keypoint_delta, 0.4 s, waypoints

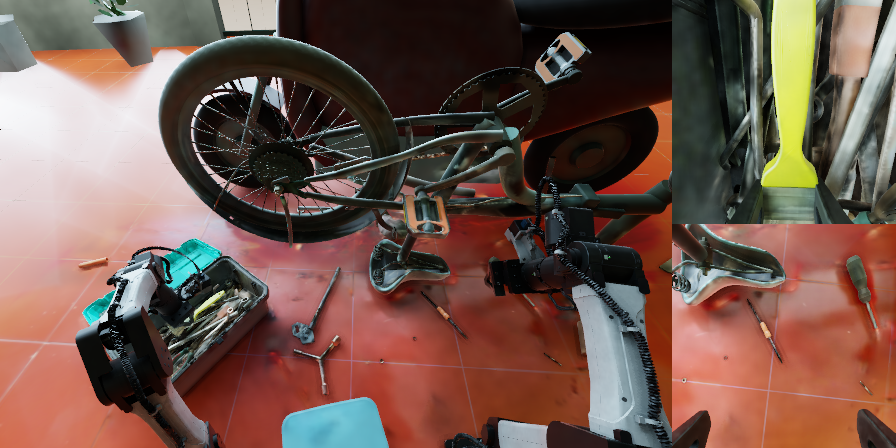R 374 569 370, -2 88 47, 100 -1 5, 94. L -442 801 401, 5 99 9, 79 1 -61, 31. Camera 887, -1 72 69, 100 2 0

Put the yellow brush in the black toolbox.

R500500500 L496525508485498523534499485
